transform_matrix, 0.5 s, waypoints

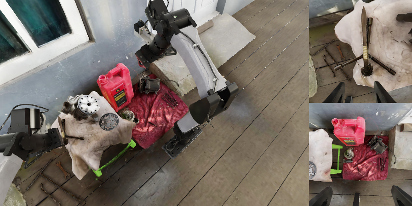R 279 -336 528, 50 3 -87, 3 -100 -1, 92. L 299 138 386, 37 -11 -92, -26 -97 1, 48. Camera -120 -17 1014, 39 -34 -85, -66 -75 -1
right matrix: 0.867 0.033 0.497 0.279 0.024 -0.999 0.026 -0.336 0.498 -0.010 -0.867 0.528; gripper: 0.092
left matrix: 0.893 -0.261 0.368 0.299 -0.238 -0.965 -0.106 0.138 0.383 0.007 -0.924 0.386; gripper: 0.048

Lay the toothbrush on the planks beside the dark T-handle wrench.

left matrix: 0.892 -0.246 0.379 0.302 -0.227 -0.969 -0.097 0.124 0.391 0.001 -0.920 0.373
